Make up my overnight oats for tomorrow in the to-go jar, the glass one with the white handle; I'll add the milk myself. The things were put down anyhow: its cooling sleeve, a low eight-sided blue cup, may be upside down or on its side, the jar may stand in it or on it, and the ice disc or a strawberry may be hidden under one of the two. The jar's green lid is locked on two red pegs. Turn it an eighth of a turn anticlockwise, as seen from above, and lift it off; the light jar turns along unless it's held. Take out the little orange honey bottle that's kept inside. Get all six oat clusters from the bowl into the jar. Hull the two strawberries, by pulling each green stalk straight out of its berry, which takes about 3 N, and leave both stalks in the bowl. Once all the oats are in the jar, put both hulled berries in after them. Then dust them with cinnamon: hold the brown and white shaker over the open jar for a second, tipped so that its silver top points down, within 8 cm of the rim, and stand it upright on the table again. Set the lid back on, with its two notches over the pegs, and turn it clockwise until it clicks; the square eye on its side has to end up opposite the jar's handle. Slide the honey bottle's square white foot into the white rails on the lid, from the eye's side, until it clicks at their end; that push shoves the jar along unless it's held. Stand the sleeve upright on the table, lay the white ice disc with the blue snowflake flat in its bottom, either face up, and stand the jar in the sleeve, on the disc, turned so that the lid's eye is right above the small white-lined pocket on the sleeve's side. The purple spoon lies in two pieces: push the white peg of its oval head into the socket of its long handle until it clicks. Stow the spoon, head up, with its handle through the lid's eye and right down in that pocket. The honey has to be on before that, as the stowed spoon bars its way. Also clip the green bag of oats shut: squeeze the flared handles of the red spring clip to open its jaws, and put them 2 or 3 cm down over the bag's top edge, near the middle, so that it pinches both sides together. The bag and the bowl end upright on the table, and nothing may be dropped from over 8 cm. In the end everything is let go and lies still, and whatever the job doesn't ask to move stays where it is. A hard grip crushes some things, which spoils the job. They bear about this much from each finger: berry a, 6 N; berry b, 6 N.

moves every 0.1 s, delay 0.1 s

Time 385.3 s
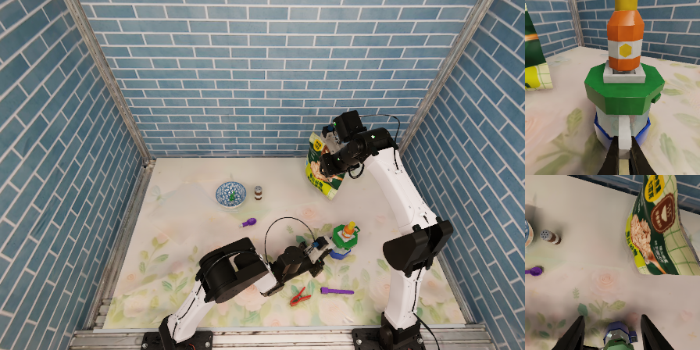C550 R555663395484589544593499536049 L558713348585520548549500413010

L502510501
L502510501
L502510501
L501510501
L500509500498500503491
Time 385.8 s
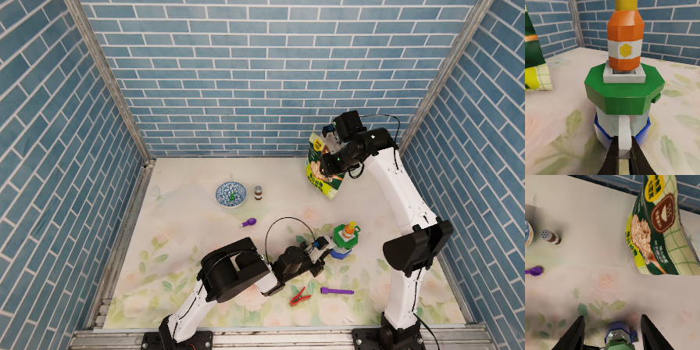C550 R555663395484589544593499536049 L559713348585519548549500413010

L499509499498500503491
L498509499498500503491
L498509499498500503491
L498509499498500503491
L498509499498500503491
L498509499498500503491
L498509499498500503491
L498509499498500503491
L498509499498500503491
L498508499498500503491
L498509499498500503491
L498508499499500503491
L498508499499500503491
L498508499498500503491
L498508499498500503491
L499500499499500501491
L500492500500500500491
L500493500
L500493500
L500493499500500500520
L500493500500500500520
L500493500500500500517
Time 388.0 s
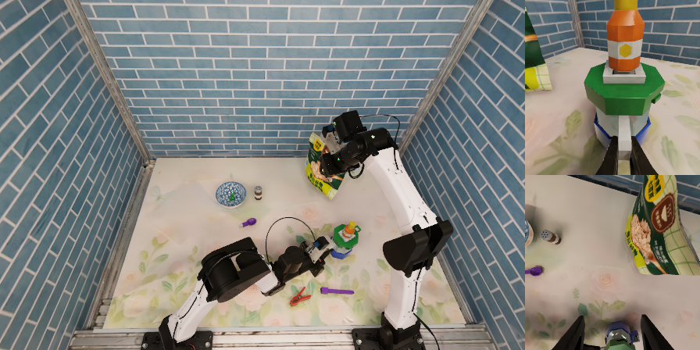C550 R555663395484589544593499536049 L559714348585520548549500413020

L501490500
L501489500
L501488500
R478516501501485501500 L486466492
